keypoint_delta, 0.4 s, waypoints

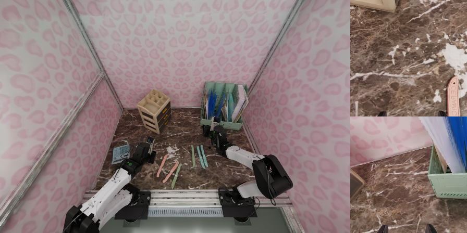R 204 734 504, -24 36 90, 92 38 9, 35. L -171 777 337, 18 74 64, 96 2 -28, 46. Camera 898, -2 77 63, 100 2 0

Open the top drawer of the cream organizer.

R412481540453501467425528466 L545482447496518472507519476
